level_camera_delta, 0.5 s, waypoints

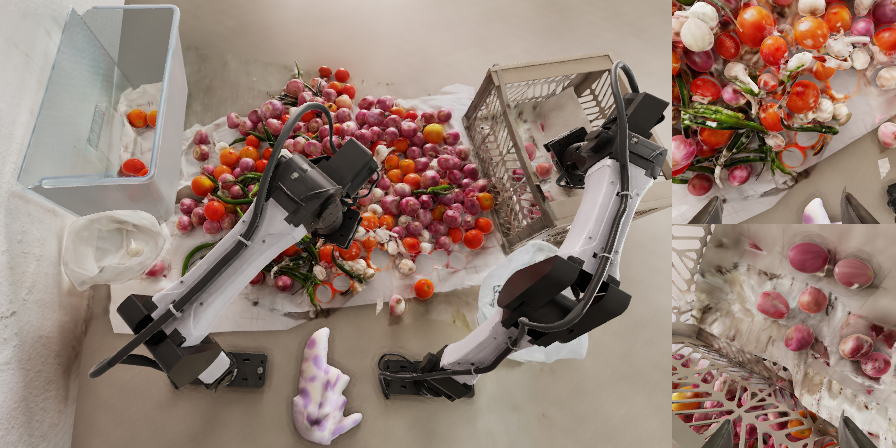R 485 626 378, 24 84 48, 51 31 -80, 57. L -1 609 217, 12 98 16, 90 -4 -44, 62. Camera 837, 1 94 34, 100 -1 0

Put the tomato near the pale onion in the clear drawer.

R487476483502494491499 L563526474499521503501
